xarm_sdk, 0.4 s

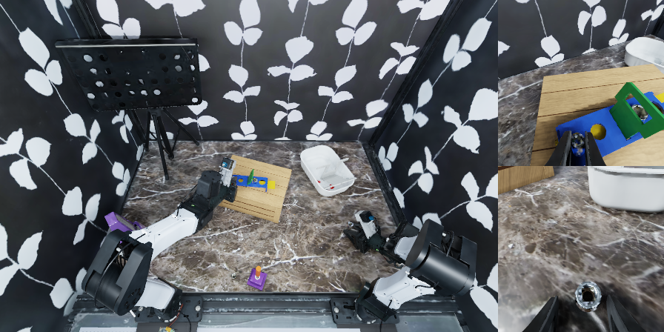R 267 -336 13, 69 49 -53, 56 -83 -2, 49. L 386 120 173, 83 -39 -41, -43 -90 -1, 12. Camera -120 63 871, 63 0 -78, 1 -100 1
right.set_servo_cartesian([267.1, -335.7, 12.6, -177.4, -58.0, 32.0])
right.set_gripper_position(452)
left.set_servo_cartesian([385.9, 119.9, 172.7, -178.6, -65.9, -26.7])
left.set_gripper_position(114)

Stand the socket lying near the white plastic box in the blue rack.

right.set_servo_cartesian([269.9, -335.2, 23.7, -178.0, -57.8, 32.1])
right.set_gripper_position(413)
left.set_servo_cartesian([386.6, 119.5, 164.5, -179.3, -66.7, -26.3])
left.set_gripper_position(52)
